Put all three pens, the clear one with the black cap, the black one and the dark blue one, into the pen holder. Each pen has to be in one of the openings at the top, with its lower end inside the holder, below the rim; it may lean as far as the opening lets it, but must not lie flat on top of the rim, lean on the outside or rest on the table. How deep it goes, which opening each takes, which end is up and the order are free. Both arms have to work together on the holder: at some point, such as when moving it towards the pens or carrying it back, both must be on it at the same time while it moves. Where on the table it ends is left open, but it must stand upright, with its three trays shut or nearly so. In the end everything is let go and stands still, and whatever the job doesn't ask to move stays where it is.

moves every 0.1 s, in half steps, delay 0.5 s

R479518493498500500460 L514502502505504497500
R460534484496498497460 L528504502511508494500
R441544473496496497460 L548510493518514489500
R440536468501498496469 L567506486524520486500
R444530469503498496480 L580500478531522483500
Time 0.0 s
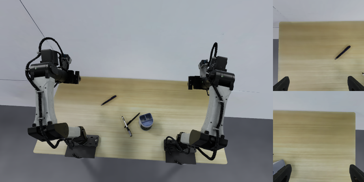C560 R587668355503588548600499495094 L412670367504588547600499493094

R446532471503500496495 L584500479531524481500
R447536474500500498500 L584506479532524479500
R447538474500500498500 L584508481530522478500
R447536476500500498500 L584508483530522478500
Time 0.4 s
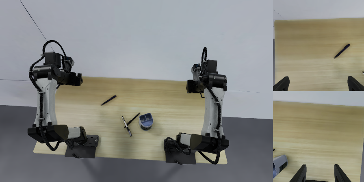C560 R579676352499591542600500501038 L415675365507589546599497489094

R445536475500500498500 L584504483530522478500
R445536475500500498500 L579502484530520478500
R445538475500500498500 L579502486530518478500
R447540478500500498500 L577500486532516479500
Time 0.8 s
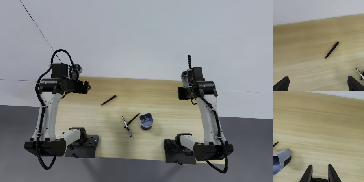C560 R568683346497592539600500508025 L427680359519583552597493476094

R446540480500502498500 L575500487532516479500
R446540480500500500500 L575498489532514477500
R445540479500500500500 L574496491532514477500
R446542480498500500500 L576494490532514475500
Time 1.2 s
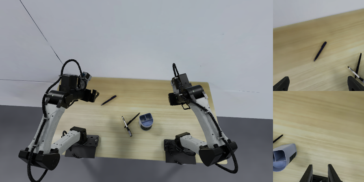C560 R557691341495594534599500515025 L439686353532577555592490462094

R446544480496498497500 L576490490533514473500
R456538485499500496500 L579486488531514470500
R464532486499500496500 L581482488531514468500
R473524490501500496500 L581482488529514468500
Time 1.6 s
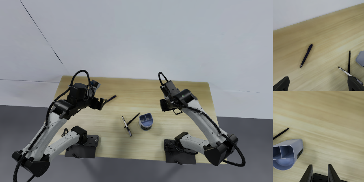C560 R546699335493595530598500521025 L452692347545569556584488447094

R479522493 L581484488529516468500
R485518494501500496500 L581478486532516466500
R489516494 L586476483532518466500
R492512497501500496500 L588470479532520462500
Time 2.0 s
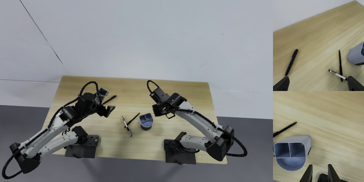C560 R536706331492596525596501527025 L464698341558561554574488434094

R493510495 L590472478530520462500
R495510495 L587470475530520462500
R493510495501500496500 L587464473530522460500
R497510495 L583464472528522462500
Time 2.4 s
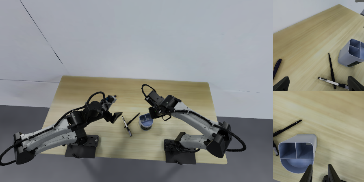C560 R532710329492597524596501529025 L476703335569551551564490424094

R497510495499500496500 L577466471526522464500
R501508496 L567464474523520467500
R503506496 L558464477521518469500
R505504497 L548464479518516472500
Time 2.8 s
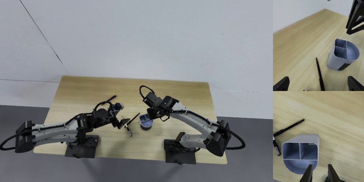C560 R530711328491597523595502530025 L488710329579542544552492415094

R505504497 L542468480516514476500
R505504497 L537468483514514478500
R505504497 L533470485513512480500
R505504497 L530468488511510481500
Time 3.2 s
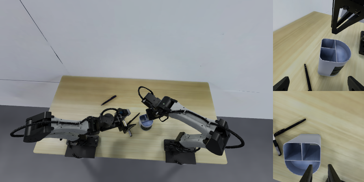C560 R528712328491597523595501531025 L498716324585536538542496409094

R505504497 L528466486511510481500
R506502499 L528464488509510481500
R506500501 L530464488509510481500
R506500501 L528468488509510483500
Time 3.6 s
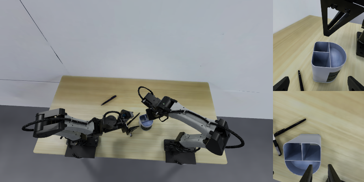C560 R528712327491597523595502531025 L503717322588531535537498407094

R504500501 L526470488508510485500
R504500499 L524470490506510487500
L522466489506508487500
L522464491506508487500
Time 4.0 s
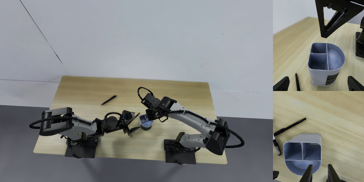C560 R528712327491597523595501531025 L505719321589529534536499407094

L521464493506506485500
L521464493506506485500
L519464493506506487500
L519462493506506487500
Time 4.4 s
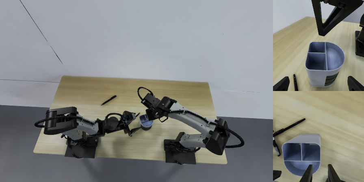C560 R529712327492597523595500530025 L506720321590529533534500406094

L517464495506506487500
L513472496504504488500
L507484497501502494500
L502494498
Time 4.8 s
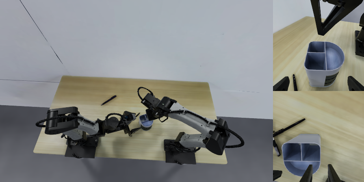C560 R529712327492597523595500530025 L507720321590529533534500406094

hold
hold
hold
hold
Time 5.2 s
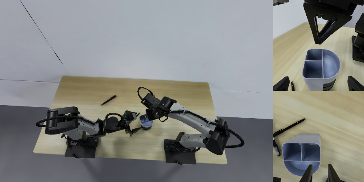C560 R529712327492597523595500530025 L509716320592523531532501405094

R499502504 L501502506500500498500
R498506510502498502500 L502500510
R498514514 L506508513
R498520516 L510516516
R495524519 L514524516
R490526523505498505500 L516524513
R489528521505498505500 L523518508
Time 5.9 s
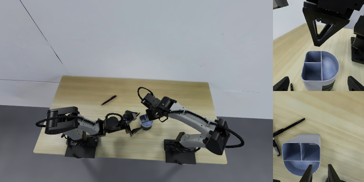C560 R529712327492597523595500530025 L509715320593522530531500405094

R489526521505498505500 L528514504501496496500
R489522521505498505500 L530510503
R489522521505498505500 L527510506
R491520521503498505500 L523514510500494500500
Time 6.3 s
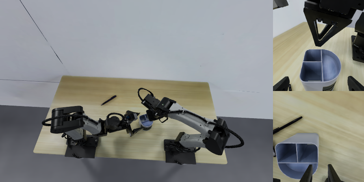C560 R530715327494597522595499530025 L511719320593524529530500405094

R491518519 L518516515500494500500
R494514515 L512514514500494500500
R496512512502496502500 L506518513500494502500
R496508512 L500516512500494502500
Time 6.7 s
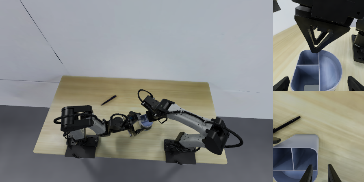C560 R530720327494597522595499530025 L516721320593523528529500404094

R496506512 L498510512500494502500
R493506507502496502495 L499508508500496502495
R491506505502496502495 L501506506500498500495
R491504505502498502487 L499506506500498500487
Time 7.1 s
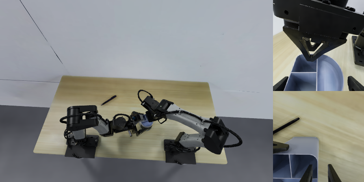C560 R530722328494597523596499530025 L519722320593523528529500404094

R493504507502498502489 L499508506500496502487
R493504507502498502491 L497510506500496502487
R493504507502498502494 L499510506500496502487
R495504507502498500495 L497510506500496502494
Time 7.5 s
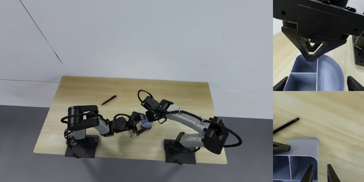C560 R530722328494597523595499530022 L520723321593523528529500404091

R499504506 L497510506500498502494
R509476505 L497498508499494506494
R519448505502496498500 L496486510496492510504
R532444501500494498504 L513480508496492510500
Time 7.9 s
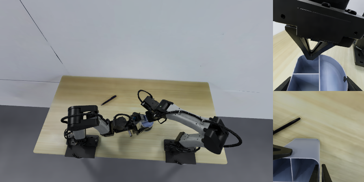C560 R529722328493597522595500530004 L520722321593522528529500404081

R545446499500492498500 L527478506497494508500
R564466490500494500500 L546496501497496508500
R573480485498494500500 L557508497497496508500
R571490483 L555516496497498508500
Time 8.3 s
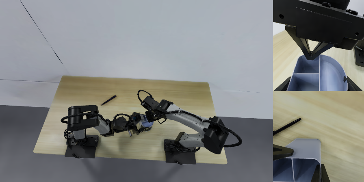C560 R529722328493597522595500530002 L520722321593523529529500404081

R563494485498496500500 L549518495495498505500
R546496491500496502500 L537518496495498505500
R537498494501498504500 L531518497496498501500
R525502498503500505500 L521520495
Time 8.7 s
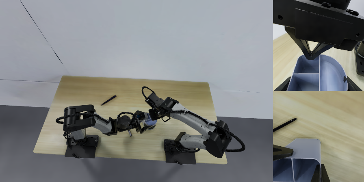C560 R535717329493597523595499532002 L526717322593523530531501405081

R514504502505500505500 L513520496496498499500
R508506501505500505500 L502524498
R503506505505500505500 L498526502
R503504505505500505500 L496526501
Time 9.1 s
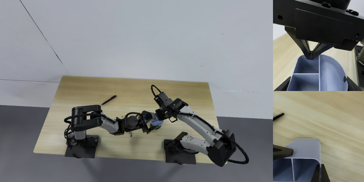C560 R544717329493597523595499532002 L535718321593522530531501405081

R503502507505500505500 L494526501498496502500
R503502505505500505500 L494528501
R504500503505500505500 L492528501497496504500
R504502501 L490530500497498506500
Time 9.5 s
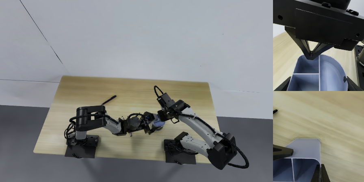C560 R547720328493597522595500531002 L538720321593523530530500405081

L490530500497498506500
L490530500497498508500
R500504500500500500523 L492526499497498506514
R498504498500500500523 L494520497499500506514
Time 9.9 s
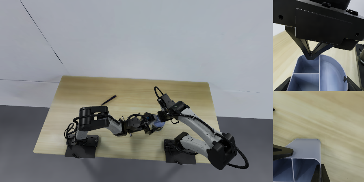C560 R547722328493597523595500531002 L538722321593522530530500405081

R496502497498500502514 L497514495499502504509
R492498501 L496510497
R492498501 L496510499
R492496499 L496510499
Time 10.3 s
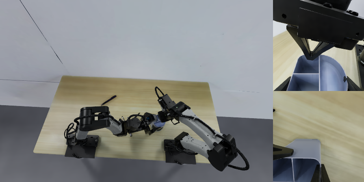C560 R547722328492597524595500531006 L539722321593521530530500405082

R492496499 L496510499
R492496499 L496510499
R494496499 L496510499
R494496499 L496510499
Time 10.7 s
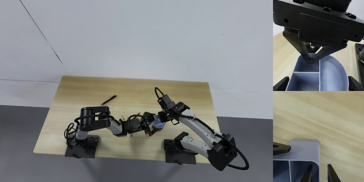C560 R548724328494597523595499531024 L539723320593522530530500405093

R494496499 L496510499
R494496499 L496508499
R494496499 L496506499
R496496499 L498506500
R496496501 L498506500
R498496502 L498504500
R498496502
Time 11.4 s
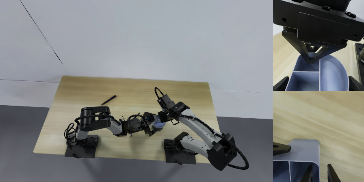C560 R548724328494597523595499531024 L539724320593522530530500405093

R500496502
R500496502
R500496502
R498496502
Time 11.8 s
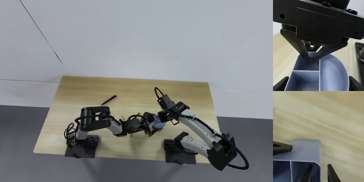C560 R547724328493597522595500531024 L538724320593523529530500405093

R498496502
R500496502
R500496502 L486490500499500504500
R500496502 L472480500499500506500
R505474493500500498500 L453464501499500508500
R511450481497502495500 L447436504499498504500
R513428482499504496500 L440432511498496502460
R518424478497506493500 L432450520495494505460
R503440478503508494510 L425488529492492513460
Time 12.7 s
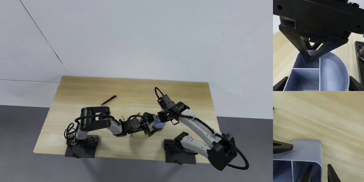C560 R547723328492597522595501531024 L537725320592525529530501405093

R489454482507510495510 L420510532489492519479
R464486482512508498506 L418522534487492520489
R449508488516510498500 L416522532487494520500
R437518488520508501500 L416520530487494520500
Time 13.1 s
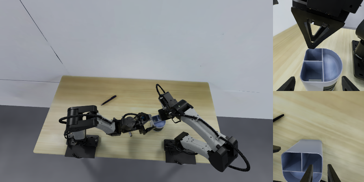C560 R546714329489596526595502530024 L529718320592526529530501405065

R430524493526508504500 L417520528489494521500
R428530497525508506500 L417522526489496521500
R425532499527508506500 L415526525488496522500
R423532500527508508500 L415528525488498522500
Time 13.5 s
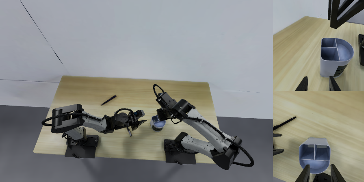C560 R540706325487595530595503532034 L516718326588534533535500406034

R421534498527508508500 L416526521488498522500
R424538496527508508500 L416526517486498522500
R424540496529506509500 L417526515487500520500
R426546497529506509500 L420518518489500519500
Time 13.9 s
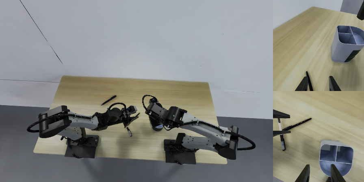C560 R528707320482591537593504536034 L503721332583543535540498408034

R428548495529504509500 L424514521489500519500
R430554495527504506500 L428506519491502517500
R432556492525502506500 L430498523492502515500
R444552495524502504500 L431496526492502513500
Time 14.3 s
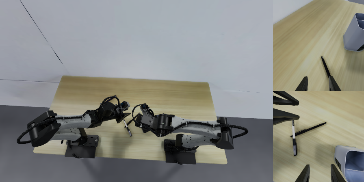C560 R515712316477587544592504539034 L490723339577551538545498411034

R454546497522502503500 L435494528494502513500
R469540501520504503500 L435496526494502513500
R479536503518504501500 L433498526494502513500
R489534506516504498500 L437498527492502513500
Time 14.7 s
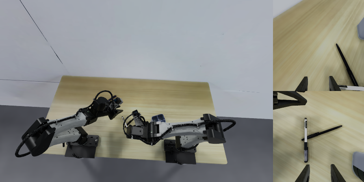C560 R503719312473582551591503542034 L477726345570560539550497414034

R495534507514502498500 L440500523492502513500
R499532508512502498500 L453496519492502511500
R503532507511502496500 L459494516495502509500
R505534505511502494500 L468494513495502507500
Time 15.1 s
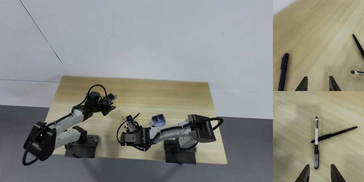C560 R494725309471578555590503544034 L464728352563566541555498417034

R509536505511502494500 L472494514495502505500
R513536506511502494500 L478496509
R519538509509502491500 L485496508496502501500
R519534509509502491500 L491496507
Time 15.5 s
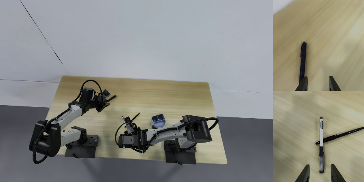C560 R491727309469577556590504544034 L454729358556571541559500419034

R519528509511502492500 L495496507500502500500
R519524509511502492500 L495496505
R519524509509502491500 L497498506500502498500
R519524509509502491500 L497500504
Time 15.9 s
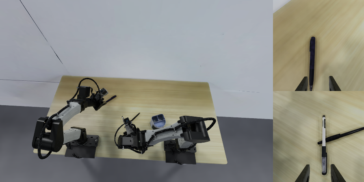C560 R490730308469577556590505544034 L448731361553574541560501420034

R519524509512502490500 L502502502
R517520507509502491500 L504502501501502496500
R509508505507500495500 L504502499
R505500505 L505502497
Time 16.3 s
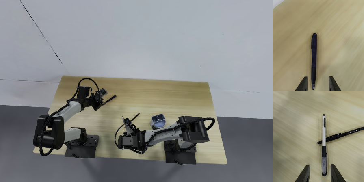C560 R490731308469577556590505544034 L447732361552575540560501420034

R501498504 L505498497
L504496499
L504496499
L505496497
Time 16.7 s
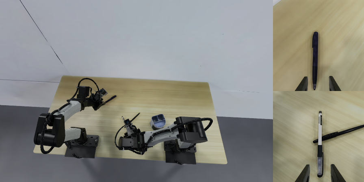C560 R492734309472576559590499544034 L446734361552576540560501420034

L503498496
hold
hold
hold
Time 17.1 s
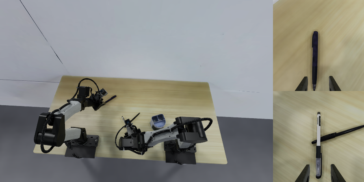C560 R493734309472575560590499543034 L446734361552576540560500420034

hold
hold
R493510505500500502500
R484522510499498504500
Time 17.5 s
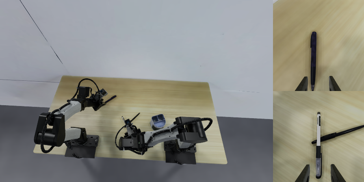C560 R493734309472575560590499543034 L447734361553575539560499420034

R483540507
R485556508496498501500
R491558503496500499500
R496550501496500499500
R496536499496500499500
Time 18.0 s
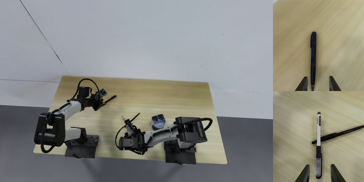C560 R492734309471575560590500544034 L447734361553575539560499420034

R500530500496500497500
R498522500496500497496
R500518500
R499512496496500499492
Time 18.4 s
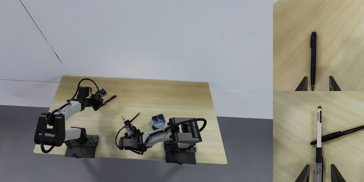C560 R492741310472575560590499544034 L447734361553575539560499420034

R497508493498500500494
R497508493498500500493
R499510494498500500495
R499510496498502500477
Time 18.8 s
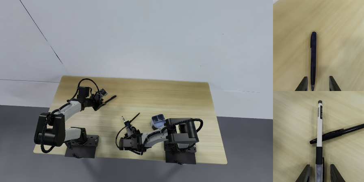C560 R492744310471575560590499544032 L447734361553575539560499420034

R499510496498502500479
R499510496498500500488
R499510496498500500489
R502490498496500497489
